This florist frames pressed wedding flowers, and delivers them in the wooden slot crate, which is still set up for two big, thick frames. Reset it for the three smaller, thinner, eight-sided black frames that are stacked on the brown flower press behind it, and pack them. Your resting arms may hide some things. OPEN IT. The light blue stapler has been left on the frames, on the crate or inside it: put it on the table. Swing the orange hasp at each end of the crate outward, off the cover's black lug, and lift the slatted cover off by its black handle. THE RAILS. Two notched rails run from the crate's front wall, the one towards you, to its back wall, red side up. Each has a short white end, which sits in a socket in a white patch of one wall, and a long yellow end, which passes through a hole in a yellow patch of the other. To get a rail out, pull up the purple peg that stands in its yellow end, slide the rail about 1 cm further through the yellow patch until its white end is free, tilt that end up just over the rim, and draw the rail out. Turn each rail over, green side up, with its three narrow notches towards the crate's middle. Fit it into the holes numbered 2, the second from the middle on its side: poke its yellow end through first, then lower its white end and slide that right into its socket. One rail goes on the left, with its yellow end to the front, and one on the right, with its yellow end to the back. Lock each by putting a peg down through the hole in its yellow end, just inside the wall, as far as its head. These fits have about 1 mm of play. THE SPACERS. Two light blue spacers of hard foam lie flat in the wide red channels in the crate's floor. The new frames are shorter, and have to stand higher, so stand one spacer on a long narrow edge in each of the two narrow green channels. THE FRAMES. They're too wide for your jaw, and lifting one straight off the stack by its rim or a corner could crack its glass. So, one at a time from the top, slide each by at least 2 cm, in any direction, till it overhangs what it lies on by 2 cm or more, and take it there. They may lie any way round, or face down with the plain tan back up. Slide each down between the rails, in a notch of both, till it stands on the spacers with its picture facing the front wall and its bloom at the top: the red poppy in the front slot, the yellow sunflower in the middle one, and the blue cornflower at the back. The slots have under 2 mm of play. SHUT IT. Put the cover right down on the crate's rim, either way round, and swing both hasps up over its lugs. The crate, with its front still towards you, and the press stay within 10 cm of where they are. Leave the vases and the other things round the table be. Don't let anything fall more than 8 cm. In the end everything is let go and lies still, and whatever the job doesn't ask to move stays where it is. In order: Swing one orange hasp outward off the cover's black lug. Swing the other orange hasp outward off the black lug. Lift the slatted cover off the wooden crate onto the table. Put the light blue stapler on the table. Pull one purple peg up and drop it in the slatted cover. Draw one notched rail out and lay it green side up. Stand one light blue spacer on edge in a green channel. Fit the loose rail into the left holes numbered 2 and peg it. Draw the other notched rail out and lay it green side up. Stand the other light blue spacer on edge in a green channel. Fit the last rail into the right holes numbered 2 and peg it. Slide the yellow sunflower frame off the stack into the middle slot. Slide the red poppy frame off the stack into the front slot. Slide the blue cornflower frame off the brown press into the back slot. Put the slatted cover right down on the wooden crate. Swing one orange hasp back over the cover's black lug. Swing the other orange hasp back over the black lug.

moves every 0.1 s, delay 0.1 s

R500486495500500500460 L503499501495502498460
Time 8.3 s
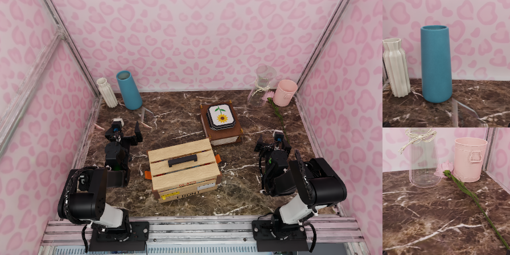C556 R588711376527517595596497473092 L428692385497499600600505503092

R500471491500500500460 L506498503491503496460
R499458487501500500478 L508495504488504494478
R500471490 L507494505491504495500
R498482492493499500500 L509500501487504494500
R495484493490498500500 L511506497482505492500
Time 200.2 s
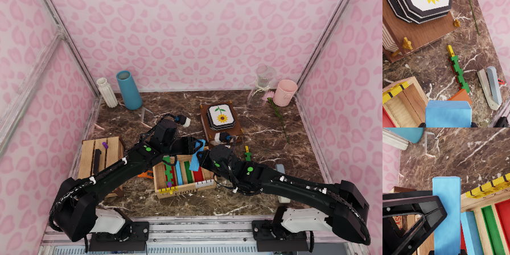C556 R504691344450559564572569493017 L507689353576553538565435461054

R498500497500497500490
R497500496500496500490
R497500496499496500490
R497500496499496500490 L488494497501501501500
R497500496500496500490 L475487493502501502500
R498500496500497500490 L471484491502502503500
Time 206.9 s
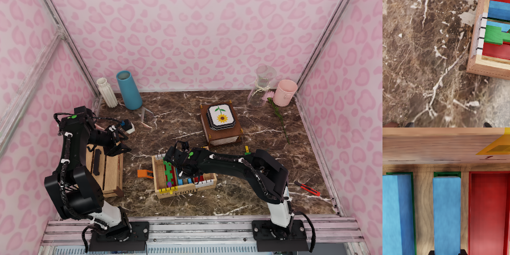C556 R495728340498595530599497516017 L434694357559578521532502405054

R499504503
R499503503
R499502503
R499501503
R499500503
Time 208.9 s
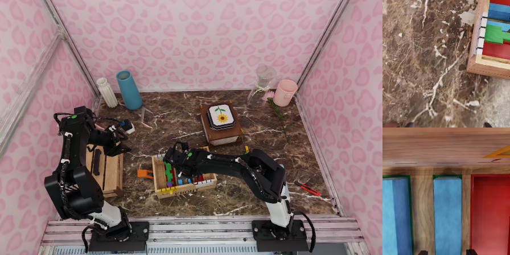C556 R494730340499595531599496516031 L434694357559578521532502405054

R500491498 L485501505499498504477
R500484499 L471501510498497507477
R500478499 L459503514496496510488
R499478499 L467508509494497508500
R501469498 L467512503492499508500
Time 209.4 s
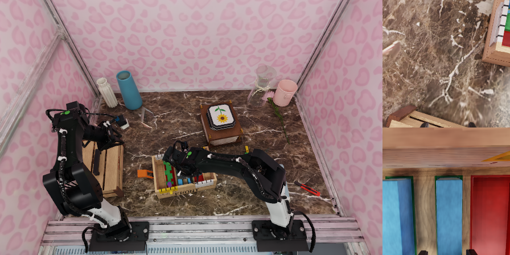C556 R494728341499595531599496516031 L425692362551582526536506407032

R503461497 L465511500491499509500
R502451497 L456510503491498510500
R503457496 L466511500492499507500
R507456496 L466512497491499507500
R510456496 L464513494490500507500
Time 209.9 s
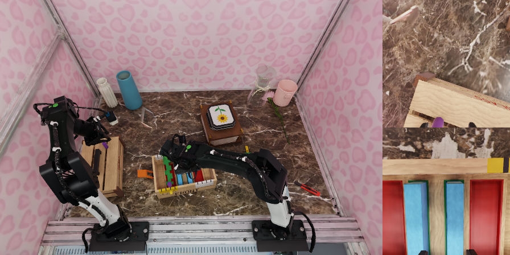C556 R492716341498595531599497516031 L410693365539589523540506408032

R510451497 L456512496490499509500
R509458497 L466512495491500507500
R520462503499501500521 L482512492492501503500
R530465510499502499521 L495510491493502500500
R529469511499502499510 L499509493494502499500
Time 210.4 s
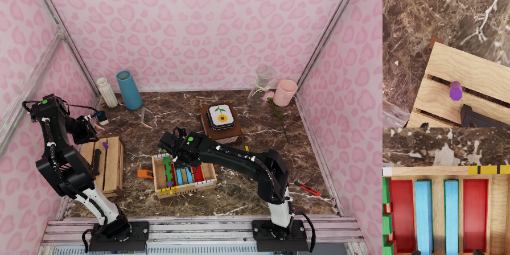C556 R494706342498595531599497515046 L399693366531593519541505409032

R532472514 L499509494495501499500
R535478514500500501500 L499509495495501498500
R540483516 L500509496496501498500
R545488516500500501500 L500508496496501498500
R543490515501499501500 L500505497
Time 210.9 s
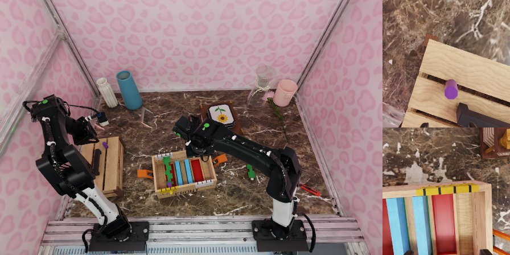C556 R507699351501595531600496509051 L398695365531594516541502409032

R541491515501499502500 L500502498
R525491510502498503500
R526492509502498503500
R529493508502498503500
R538493509502499503500
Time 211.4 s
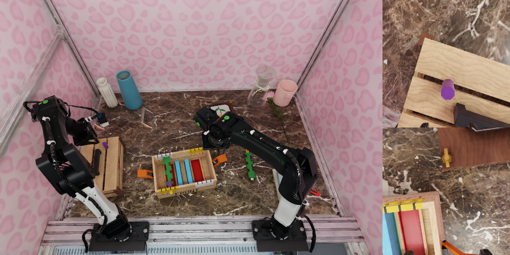C556 R521699357502595530600496506051 L398696364532594514540500408032

R529491507503499503500
R528491506504498503500
R530494504504498502500
R537496504503498502500
R529494505503499502500
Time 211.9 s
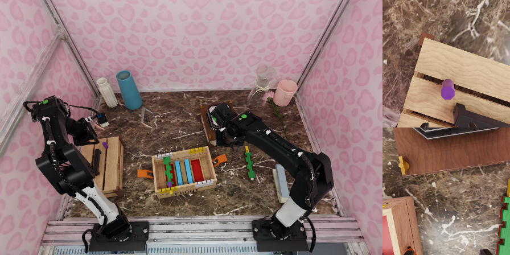C556 R537699360503595532600496502051 L398696364532594514540500408032

R528494503504498502500
R529496501504498502500
R538499498504499502500
R529495500504499502500
R526500499505498502500
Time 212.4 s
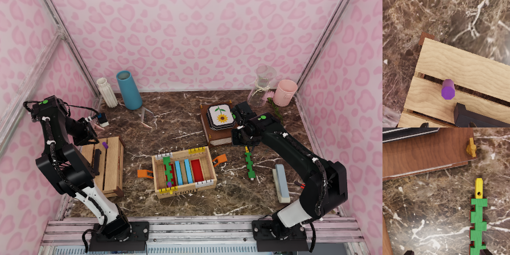C556 R551700361505594533600496498051 L398696364532594514540500408032

R525506499505497502500
R526510496504498501500
R522517499504498501500
R511523502505497502500
R506526502505497502500
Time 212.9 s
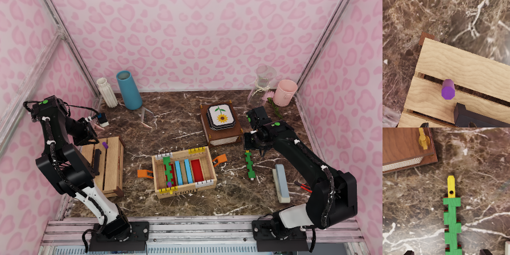C556 R562707359506594534600495496051 L398696364532594514540500408032

R502523504505497502500
R498516507506497503500
R497512508506497503500
R497511507505498503500
R497510506504498503500
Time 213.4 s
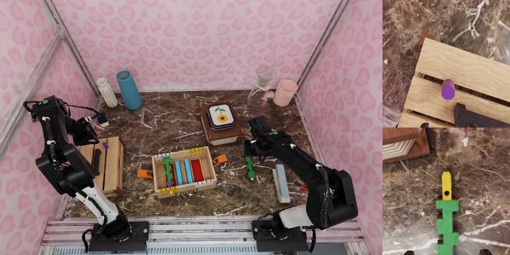C556 R564716359506593535600495497051 L398696364532594514540500408032

R497510504503498502500
R498510503502498502500
R498510502
R498510502
R498510502
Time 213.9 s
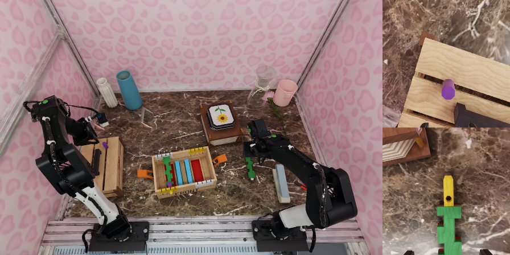C556 R563720360505593537600496497051 L398695364532594514540500408032

R499508501
R499505501
R499502501
R499502501
R499502500
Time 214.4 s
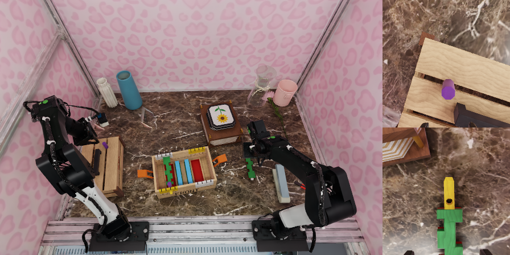C556 R563722360505592538600496498051 L398695364532594514540500408032

R499502500
R499502499
R499502499
hold
hold
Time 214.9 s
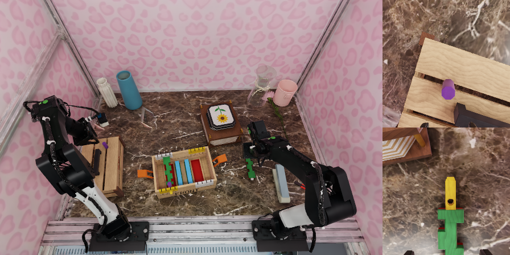C556 R563722360503593538600497499051 L398695364532594514540500408032

hold
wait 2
R500512500 L505513502
R499522499 L510523504
R499525500 L512527505
R498523502 L510520506
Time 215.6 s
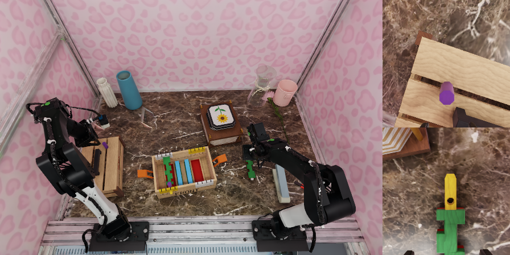C556 R563727359504593537600497499051 L399700364533594513540498409032

R497517506503500501500 L506512507504500502500
R496515506503500501500 L504509505503500502500
R497513506 L504507503
R497510506 L504504503
R497507505 L505504501
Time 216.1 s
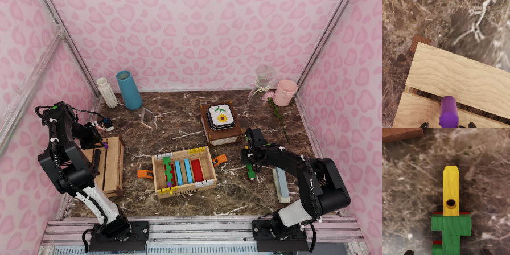C556 R563735359504593536600497499051 L400706365532594513541499409032

R497503503 L505505500
R498501502 L505506500
R498500501 L505507500
R498501501 L505508500
L505505500
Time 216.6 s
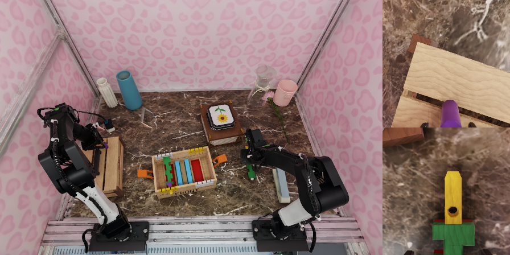C556 R563736360503592538600497499051 L400709366532594514541499409032

L505502500
L504500500
L505500500
L505500499
L505500499
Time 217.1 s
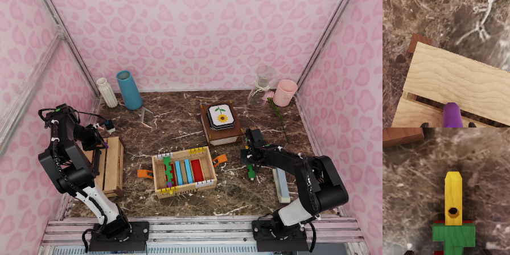C556 R563736360503593538600497499051 L400709366532594514541500409032

L504499499
L502497500
L501496500
L500497500
hold
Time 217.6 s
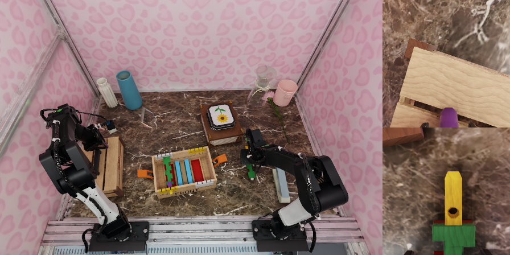C556 R563736360503593538600497499051 L401709366532594515540501408032

hold
hold
hold
R500499500500500500460 L500501499500500500468
R500499500501500500460 L500501499500500500468
R500499500501500500468 L500501500500500500486
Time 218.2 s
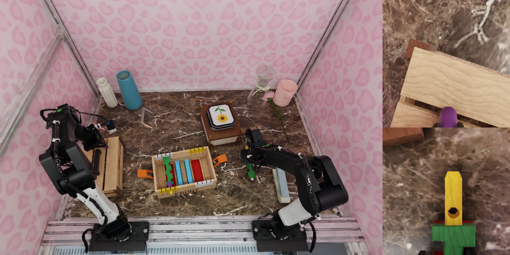C556 R563736360503593538600497499027 L402709366531594515540501408014

R500499500501500500479 L500501500500500500486
R500500500500501500479 L500501500500500500486
R501500500500501500479
R501485499 L500496500
R501470499 L500492500
R500455500 L500488500
R500460502 L500488500
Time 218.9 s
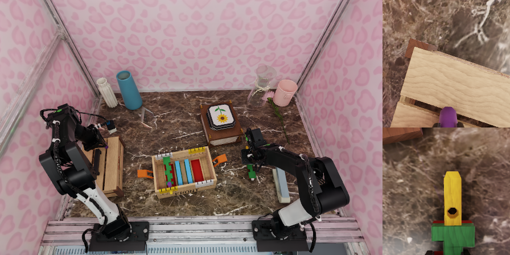C556 R563731360503593538600497498021 L402709366531594515540501408014

R501460499 L499483500
R502463493497500499490 L499480500
R502456493497500499490 L499476500502500500490
R497444495 L505469499504500499490
R494440494498499499490 L511462497506501499490
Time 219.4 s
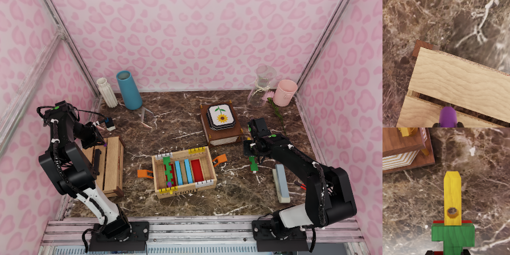C556 R562717362502592539600498498021 L401705366531594515540502408014

R483451491495498500490 L525463495507502495490
R476464489492497500490 L538469494507503490490
R475480487490497499490 L542479494505503487490
R471492486488497498490 L545487490502503485490
R466497485489497499490 L545490489502503484490
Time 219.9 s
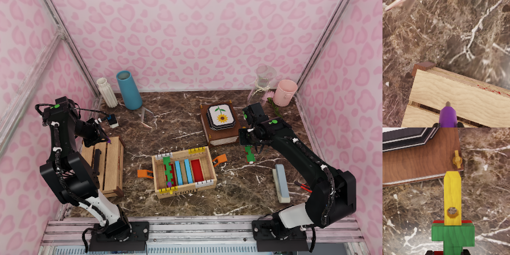C556 R552700363499593537600500503021 L412695364537591521537507407014

R461496486490497499490 L546489488503503484490
R460494486491498499490 L547486487503503483490
R460494485491498499490 L546485488504503483490
R461495483491499499490 L545486488504503483490
R462497480491499498490 L532489493503501486490
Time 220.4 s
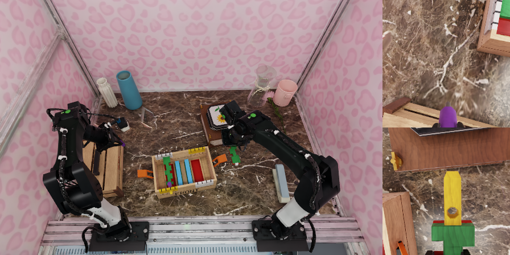C556 R534698359497596528600501509021 L429693357552583520532502405014

R462498478491499498490 L518490499503500490490
R463499477491499497490 L508492504502499493490
R465499474491499497490 L505494504502500495490
R466499472491499496490 L504495504502500496490
R467500470491498496490 L504495504502500496490
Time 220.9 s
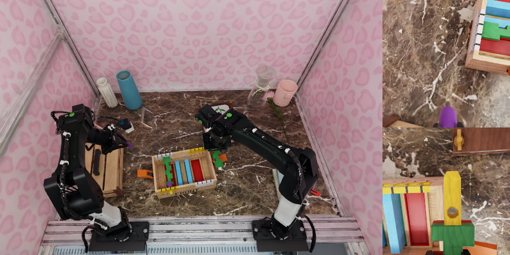C556 R516698351497598520599501514021 L433691356556580520532502405014

R469505470492498495490 L503496503501500497490
R472510470492499495490 L502497503
R483509476493500495490 L500498502
R490515485495501495490 L499499502
R495518492497501496490 L499499502
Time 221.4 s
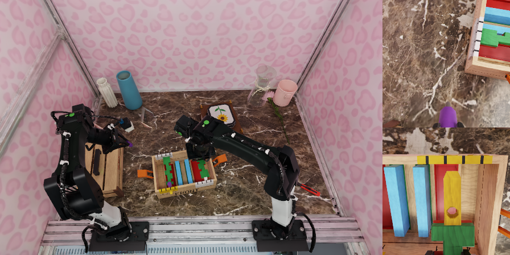C556 R505701343499599513599499517022 L434690357559578521532502405014

R496519495497501497490
R498522496498500497490
R499521498498500498490
R500519499
R499515500
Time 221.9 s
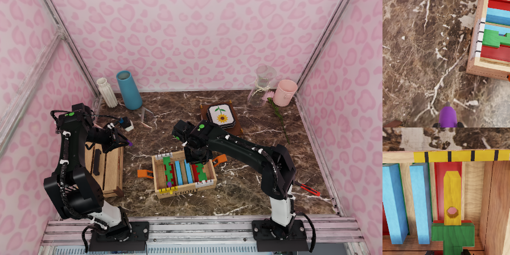C556 R504707342501599511599498515022 L434690357559578522532502405014

R500514500
R501514500
R502515500498499497490
R503514500498499497490
R503512499498499497490
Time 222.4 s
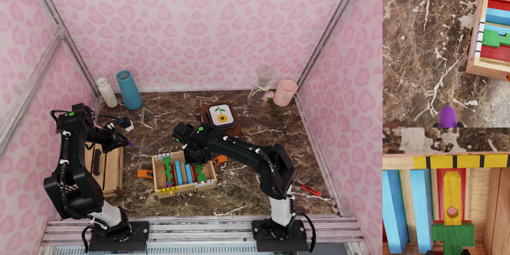C556 R503711343500599512599498515022 L434690357559578521532502405014

R503509498498499497490
R503506497499499497490
R504506497498499497490
R504505498498499497490
R505505498498499497490
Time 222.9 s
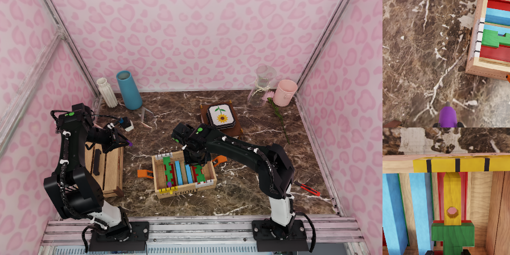C556 R503712343500599512599498515022 L434690357559578521532502405014

R504505497498499497490
R504503497
R504502497
R503501498
R502500499
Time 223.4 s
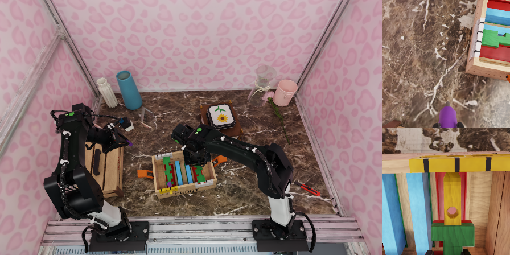C556 R503713343501599511599497516022 L434690357559578521532502405014

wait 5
R499500500
R499501500
R500501501
R500501501
R500501502501500500490
R499501503502500500490
R499501505503500500490
R499501508505500499490
R499502510506500499490
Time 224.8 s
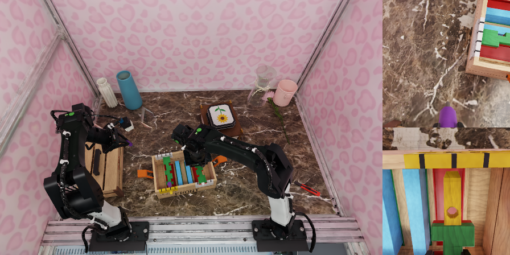C556 R504713342502599510599496517022 L434690357559578521532502405014

R498502512506500499490
R498502511506500500490
R499501509505500500490
R499500507504500500490
R499500506503500500490
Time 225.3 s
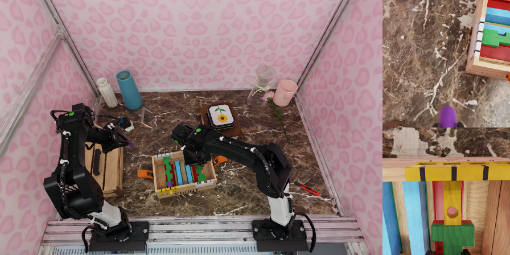C556 R503714344503599513598495517022 L434690357559578521532502405014

R499500505503501500490
R500500505503501500490
R499500504
R500500503
R500500502
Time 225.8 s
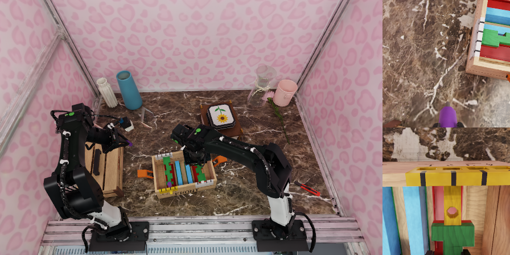C556 R503714345503599515598494517022 L434690357559578521532502405014

R500500502
hold
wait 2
R499500503
R499500506
R498501508501500501490
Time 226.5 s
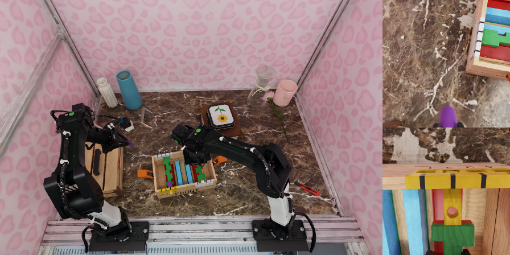C556 R503715346503599516598494517022 L434690357559578521532502405014

R497501509
R497499510
R497499511500499502490
R497500512
R497500511500499502490
